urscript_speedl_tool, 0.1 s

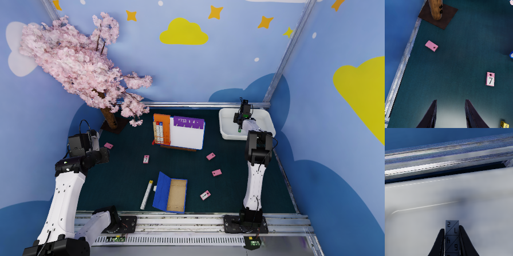R 337 825 770, 16 64 75, 98 1 -21, 16. L -415 682 398, -12 76 64, 98 0 19, 35. Camera 894, 1 78 63, 100 -1 0

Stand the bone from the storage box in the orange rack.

speedl(in_tool([0.030, 0.000, -0.018, -0.03, 0.03, 0.02]), a=5) # right
rq_move(255) # right
speedl(in_tool([0.000, 0.000, 0.000, 0.00, 0.00, 0.00]), a=5) # left
rq_move(159) # left
